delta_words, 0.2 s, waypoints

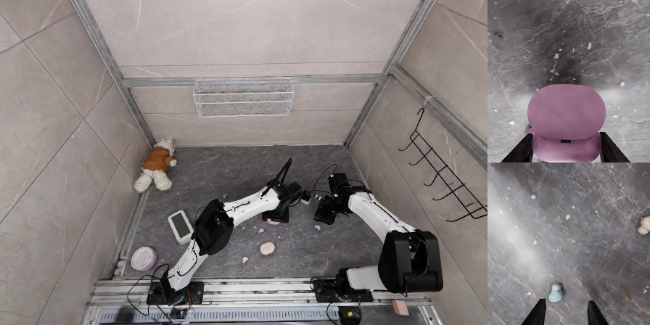R 308 801 361, -22 97 14, 54 -1 84, 39. L 120 812 353, 3 100 9, 99 -1 -12, 58. Camera 875, -1 77 63, 100 1 0

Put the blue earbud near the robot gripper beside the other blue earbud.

R right 16 down 16 near 23 tipnear 4 ccw 8 tipright 6 close 1 L left 6 up 7 away 13 tipaway 2 ccw 4 tipleft 1 close 14
